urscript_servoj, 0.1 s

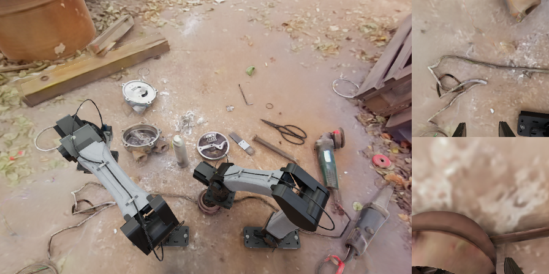R joints 56 88 44 -47 0 74, 126 -12 27, -1 -1 -100, -31 -95 1, 48. L joints 46 72 80 -83 0 46, 163 369 242, 19 19 -96, 2 -98 -19, 30. Camera -149 48 908, 55 0 -84, 1 -100 1
servoj([0.9823, 1.5380, 0.7730, -0.8231, -0.0018, 1.2884]) # right
rq_move(123) # right
servoj([0.8044, 1.2508, 1.3901, -1.4415, 0.0005, 0.8008]) # left
rq_move(171) # left

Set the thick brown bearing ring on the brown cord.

servoj([0.9818, 1.4913, 0.8463, -0.9502, -0.0019, 1.2957]) # right
rq_move(122) # right
rq_move(172) # left
